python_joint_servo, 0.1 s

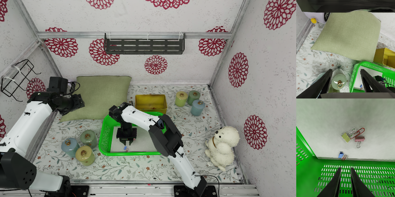R joints 50 130 110 -78 -13 48, 233 31 65, -24 2 -97, 1 -100 -3, 23. L joints -2 84 80 -55 0 -26, 362 292 234, 55 -2 -84, 33 -91 24, 70. Camera -143 -77 861, 67 0 -75, 0 -100 1
right.servo_j([0.877, 2.270, 1.917, -1.358, -0.222, 0.844])
right.gripper.move(0.023)
left.servo_j([-0.039, 1.460, 1.398, -0.957, -0.004, -0.452])
left.gripper.move(0.070)

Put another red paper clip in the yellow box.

right.servo_j([0.919, 2.292, 1.841, -1.276, -0.268, 0.887])
